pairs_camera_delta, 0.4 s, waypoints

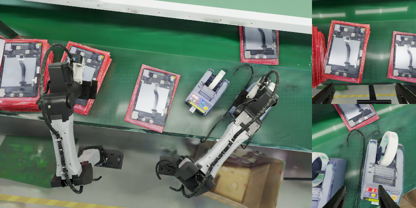R 362 -26 1014, 31 -34 89, 85 51 -10, 50. L -266 -77 939, 5 -32 95, 99 14 0, 93. Camera 1219, 0 -17 -99

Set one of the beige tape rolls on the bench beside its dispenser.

R: position x=+52 y=-11 z=+17 rotation rx=+4.0 ry=+3.4 rz=+6.6 grip=-1
